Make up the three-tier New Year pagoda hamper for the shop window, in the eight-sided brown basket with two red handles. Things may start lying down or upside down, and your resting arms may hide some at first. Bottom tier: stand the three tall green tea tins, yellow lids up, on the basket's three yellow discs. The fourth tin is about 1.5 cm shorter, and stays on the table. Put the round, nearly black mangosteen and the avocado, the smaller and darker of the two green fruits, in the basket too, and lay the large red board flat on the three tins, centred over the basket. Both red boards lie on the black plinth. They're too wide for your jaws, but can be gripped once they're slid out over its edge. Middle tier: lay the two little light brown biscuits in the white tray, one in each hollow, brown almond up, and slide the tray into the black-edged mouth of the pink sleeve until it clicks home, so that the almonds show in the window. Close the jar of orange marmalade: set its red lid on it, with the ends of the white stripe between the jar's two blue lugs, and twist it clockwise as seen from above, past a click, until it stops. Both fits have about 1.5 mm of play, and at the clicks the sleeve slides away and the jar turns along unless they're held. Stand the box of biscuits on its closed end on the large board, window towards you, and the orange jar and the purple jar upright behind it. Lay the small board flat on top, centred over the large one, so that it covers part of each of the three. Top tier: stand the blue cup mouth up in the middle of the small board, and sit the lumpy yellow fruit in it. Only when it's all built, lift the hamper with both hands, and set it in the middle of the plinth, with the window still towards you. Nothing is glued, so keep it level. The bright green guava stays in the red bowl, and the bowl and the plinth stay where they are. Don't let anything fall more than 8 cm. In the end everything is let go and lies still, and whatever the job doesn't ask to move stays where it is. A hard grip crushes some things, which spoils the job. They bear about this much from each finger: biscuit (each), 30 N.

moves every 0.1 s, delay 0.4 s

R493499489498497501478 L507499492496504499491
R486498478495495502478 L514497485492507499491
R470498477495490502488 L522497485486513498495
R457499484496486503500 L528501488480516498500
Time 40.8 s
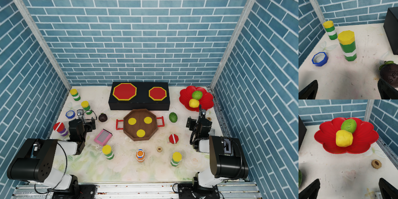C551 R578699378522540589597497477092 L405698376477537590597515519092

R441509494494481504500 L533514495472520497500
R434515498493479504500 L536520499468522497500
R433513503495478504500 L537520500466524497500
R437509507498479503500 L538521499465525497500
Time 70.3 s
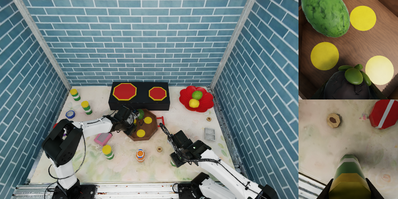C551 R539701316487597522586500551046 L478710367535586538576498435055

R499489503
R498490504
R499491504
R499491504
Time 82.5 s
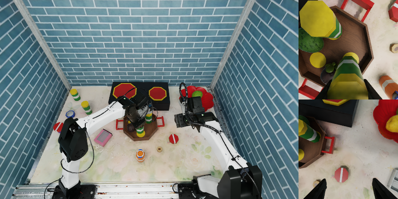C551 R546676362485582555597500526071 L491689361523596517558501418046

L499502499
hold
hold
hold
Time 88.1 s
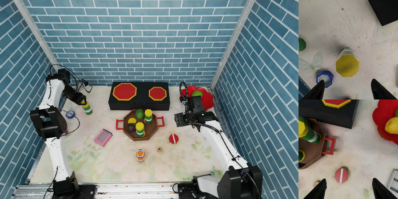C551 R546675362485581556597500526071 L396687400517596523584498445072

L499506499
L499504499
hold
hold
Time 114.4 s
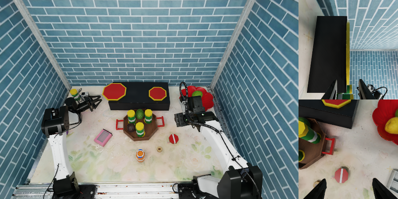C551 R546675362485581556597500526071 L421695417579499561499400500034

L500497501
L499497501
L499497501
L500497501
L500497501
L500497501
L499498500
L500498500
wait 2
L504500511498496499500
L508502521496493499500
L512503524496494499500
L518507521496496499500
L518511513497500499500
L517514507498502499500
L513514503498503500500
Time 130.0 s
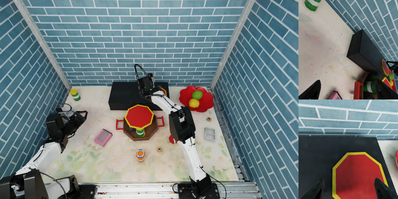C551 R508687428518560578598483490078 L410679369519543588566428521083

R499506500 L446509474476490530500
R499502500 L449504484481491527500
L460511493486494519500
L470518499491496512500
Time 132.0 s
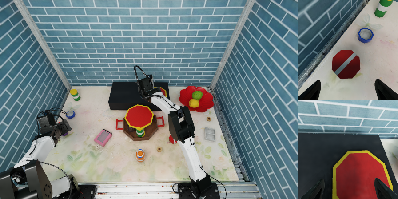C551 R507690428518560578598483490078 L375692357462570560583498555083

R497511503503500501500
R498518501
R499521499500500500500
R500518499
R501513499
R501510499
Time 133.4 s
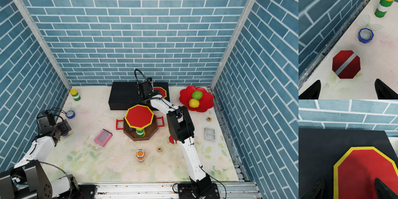C551 R506695429517559579598485490078 L375692357461570560583498555083

R545503498496500496500
R545503496496500495500
R544504495496500495500
R540504494496500495500
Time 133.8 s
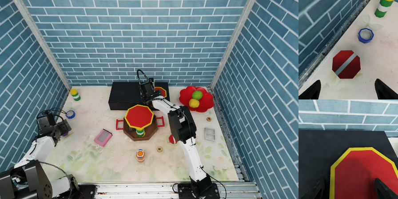C551 R509696429514557581599488491078 L375692357461570560583498555083

R537505493495501495500
R528505493495501495500
R521505493495501496500
R512502491495500496500
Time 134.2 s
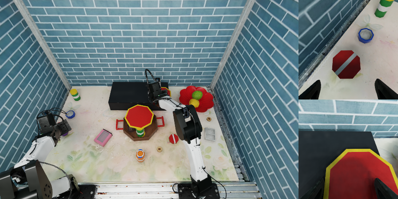C551 R519696430515557581599488490078 L375692357461570560583498555083

R508499490494500495500
R505492490494500495500
R503484490493500495500
R503475491495501496500
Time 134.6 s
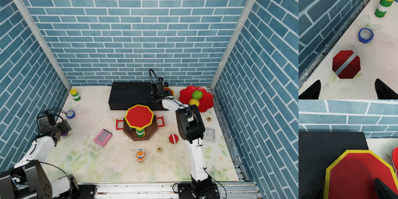C551 R524696430515557581599488490078 L375692357461570560583498555083

R502466494497501497500
R502463496
R503462498502501498500
R504469498503501499500
R505474497503501499500
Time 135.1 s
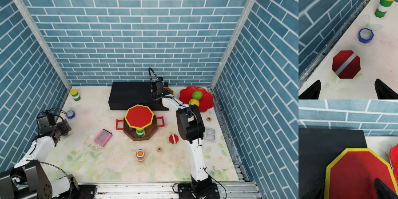C551 R524694429516561577598485491078 L375692357461570560583498555083

R505474498503501499500
R504474499504501499500
R504474499504501499500
R504473499504501499500
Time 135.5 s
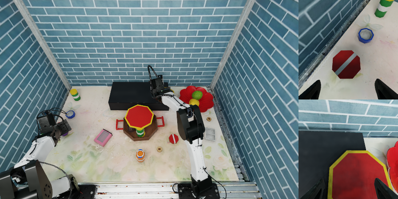C551 R523691428517562576598484492078 L375692357461570560583498555083

R504475500504501499500
R503482500503501499500
R502493501
R501502500
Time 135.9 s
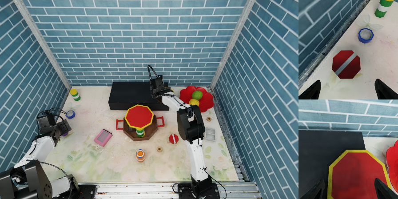C551 R524690428517562576598484492078 L375692357461570560583498555083

R500506500
R500506500
R499505500
R499505501
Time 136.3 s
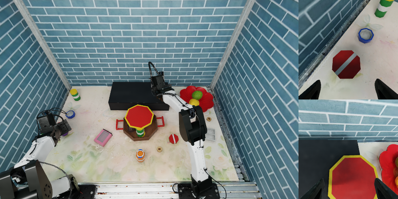C551 R524683428518559579598484490078 L375692357461570560583498555083

R499505501
R500505501
R499505500
R499505500
R499505500
R500505500
R500505500
R499505500
R500504500
R500504500
R500503500
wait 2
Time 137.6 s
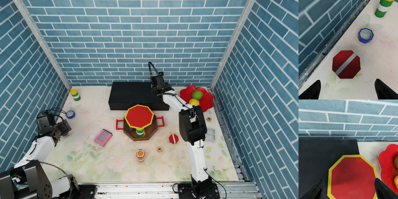C551 R524683428518559578598483490078 L375692357461570560583498555083

hold
R505499487498506501469 L496499513504501500500
R511496474497512501469 L492499525507503500500
R509491455494517504483 L487506528506502500500
R507481440494519507500 L484512526503501501500
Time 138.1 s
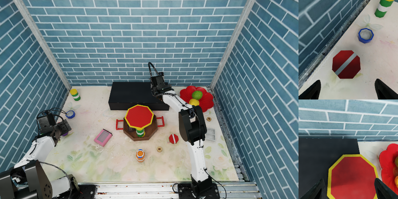C551 R524684428518560578598483490078 L375692357461570560583498555083

R504469427495521510500 L486512520501500502500
R503466417495523512500 L487511516501500503500
R500477411491523514500 L489506513501500503500
R498491407487522515500 L490504511
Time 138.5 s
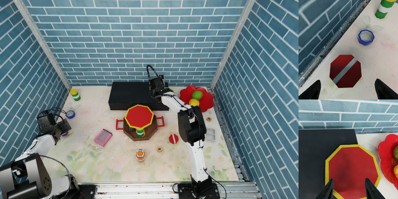C551 R525688422524564573597483483048 L373696360462570561583497555083

R500499405486522513500 L493500509
R503501404485523512500 L495498508
R503500404486523512500 L496498507
R503500405486524513500 L497499506
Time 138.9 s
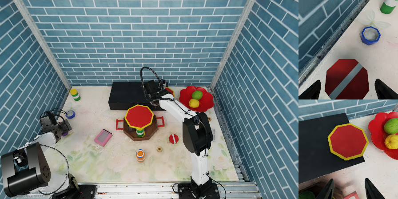C551 R520679400527571565594494468048 L371702362462571559583498556083

R503505407486524513500 L497500506
R501510409486524513500 L497500505
R496523420487523515500 L497499505500500501461
R490533430489522517500 L497498504500500501461
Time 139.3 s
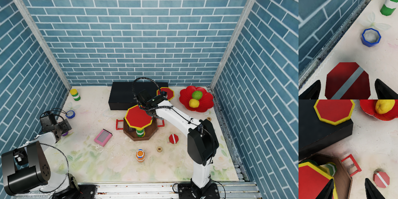C551 R516679374527582551588500452048 L370701363462570560583498556083

R494547444488520515500 L497496504501500501479
R496556455488518513500 L498496503501500501488
R504548472490513508500 L499496502501499500488
R508536483492508505500 L499496502501499500488
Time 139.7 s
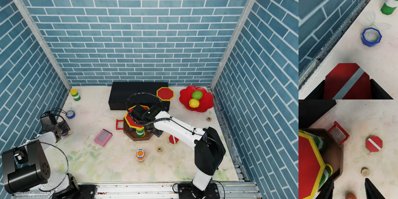C551 R512685350523590537578506437048 L370702363462571559583498555061

R510522490494504502500 L499496502
R513515491494502499500 L499496502
R514508492495502497500 L499486502
R513504492496502497500 L499475501
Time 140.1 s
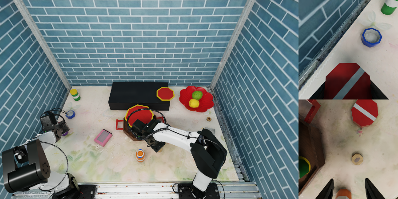C551 R511701338519595524568505427048 L370702364462571559583499555057

R512502492496501497500 L499475500
R513502492496501497500 L500477499
R512501492496501497500 L501487497
R513501492495501496500 L501494496
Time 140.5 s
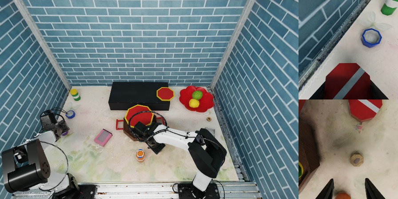C551 R512706337517596522567506426048 L369701364462571559583499555057

R511500492496501497500 L501495497
R509499494497501497500 L500494498
R506499495 L500493499
R504498497 L500493499
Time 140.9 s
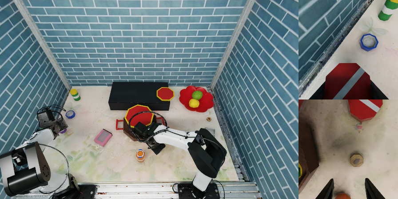C551 R512706337517596522566505425048 L369697365462571559583499555057

R502498499 L500493499
L500495499
R499498501
R499498501 L500502499
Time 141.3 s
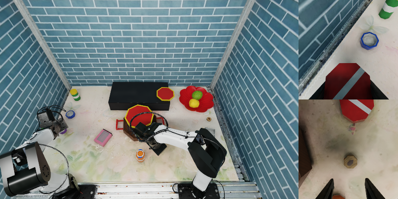C551 R514707335520596518566501425048 L369697364462572559583499555057

R499499501 L500503499
L500503499
L500502499
L500503499
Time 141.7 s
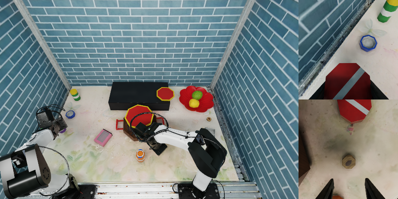C551 R515707335521596518566500425048 L369695364461570560583498556057

L500503499
L500502499
L500502499
L500502499
L500502499
L500502499
L500502499
L501502500
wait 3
L504489498498501500490
L507478496496502499490
L513459495496501500490
L515439497498500502490
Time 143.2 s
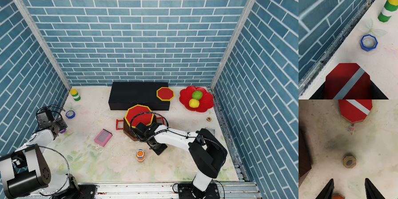C551 R515706335520596518566501425048 L369695364461570560583498556057

L527426501501501503490
L538426502501502502490
L552443504499503500490
L560459505497503500490
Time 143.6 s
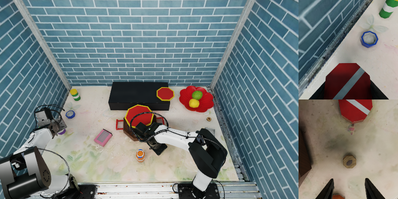C551 R515706335520596518566501425048 L370691362462573556583500556057

L569473506497504500490
L572478506498504500490
L573483509499504501490
L572485511500504501490
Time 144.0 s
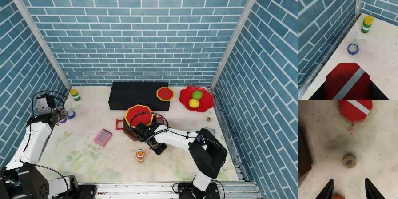C551 R515706335520596518566501425048 L381669367462569562585500552057

L572489512500504501490
L573491512501504501490
L574493512501505502490
L575494511501506502490
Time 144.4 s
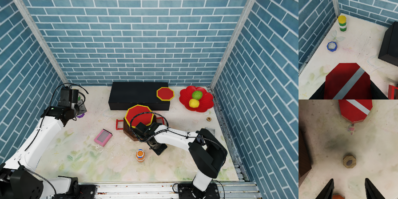C551 R515706335520596518566501425048 L411661371472569567592499540057

L575495511500506502490
L574495511500506503490
L574496510500507504490
L573497509499507505490
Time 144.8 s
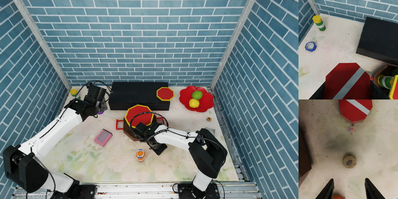C551 R515706335520596518566501425048 L438660376480569570596499529057

L571500507498508504490
L570501505497509504490
L564503503497509504490
L561504502497510503490
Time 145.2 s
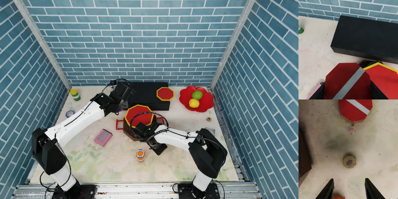C551 R515706335520596518566501425048 L466660381489569572599498517057

L545509503499508501490
L532513505501506500490
L511518500499503502490
L502519498499503504490
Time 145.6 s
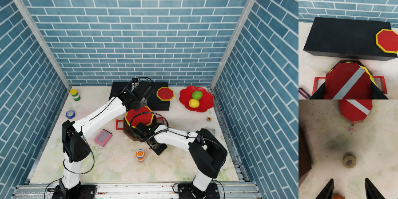C551 R515706335520596518566501425048 L488660385496569572600497507057

L499518496498502505490
L498509495498502504490
L501494497
L501492498
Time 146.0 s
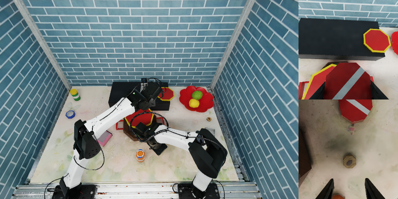C551 R515706335520596518566501425048 L500662387502568573600495502057

L501492497
L501492497
L500492498
L500492498
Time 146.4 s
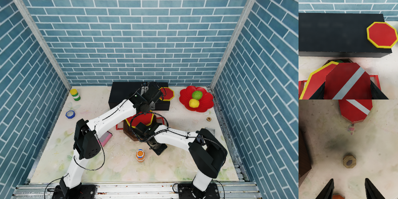C551 R515706335520596518566501425048 L500668386500570571600499501057

L500493498
L500495498
L500497498
L500498498
L500499498
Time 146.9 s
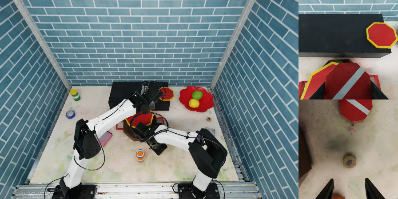C551 R515706335520596518566501425048 L500668386500570571600499501057

L500498499
hold
hold
hold
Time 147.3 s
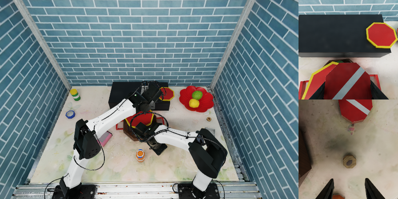C551 R515706335520596518566501425048 L500667386500570571600500500057

hold
L501502501502500499490
L503505501502500498490
L502509500
L501513500
L501513500
L501510501501500500490
L502505502
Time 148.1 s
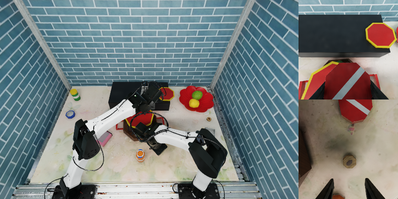C551 R515706335520596518566501425048 L500667386501570572600499500057

L502502501
L501503501
L501503500
L500503500
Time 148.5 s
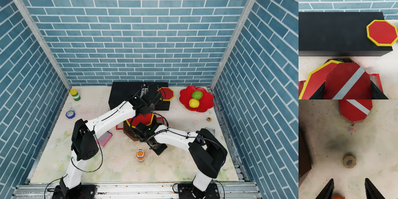C551 R515706335520596518566501425048 L500670385501570572600499500057

L500503500
L499502501
hold
hold
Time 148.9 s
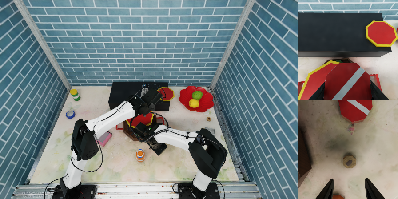C551 R515706335520596518566501425048 L500670386501569572600498500057

hold
hold
hold
R499508505501498501500
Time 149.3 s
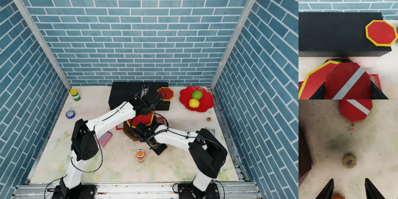C551 R515706335520596518566501425048 L500671385502569572600498499057

R497516510502496502500
R500524510501497502500
R502527509
R503526505499499500500
R503522503499501499500
R500516503
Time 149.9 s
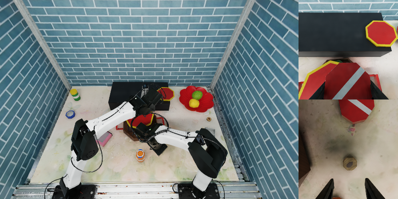C551 R515708336519596519566502425048 L500671386502569572600498499057

R500512502
R500508502
R499506502
R499505502
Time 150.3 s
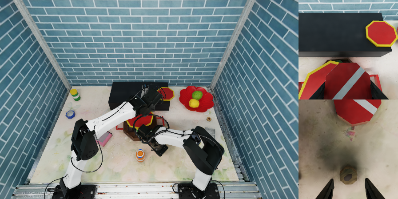C551 R517716337520596518566500425048 L500671386501569573600498500057

R500505502
R500504501
R500504501
R500504500499500500495
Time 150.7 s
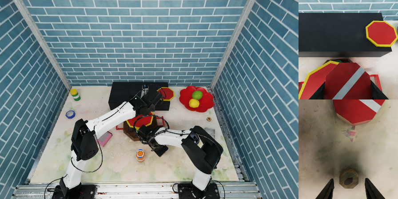C551 R517717337520596518566501425048 L500671386501569573600498500057

R500502501500500500495
R500501500500500500495
R500500500500500500495
R500500499499500500495
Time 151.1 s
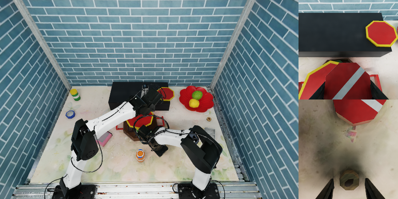C551 R517718337520596518566500425047 L500671386501569573600498500057

R500500499499500500495
R500500499499500500495
R500500499500500500495
R500500499500500500495
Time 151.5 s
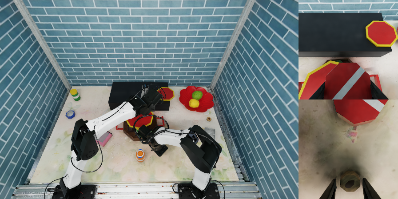C551 R517718338520596518566501425039 L500671386501569573600498500057

R500500499500500500495
R500500499500500500495
R500500499500500500495
R500500499500500500495
